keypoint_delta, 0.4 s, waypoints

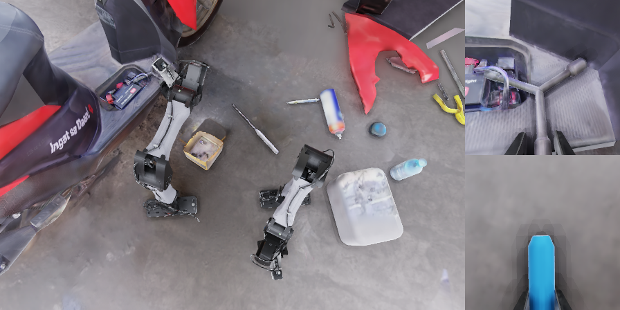R 148 1276 -51, 7 89 -45, -99 1 -13, 22. L -250 1022 565, -67 47 57, 66 2 75, 26. Camera 1298, 0 96 27, 100 0 0

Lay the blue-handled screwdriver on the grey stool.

R500500500478500497522500503 L501502499497501496503502502
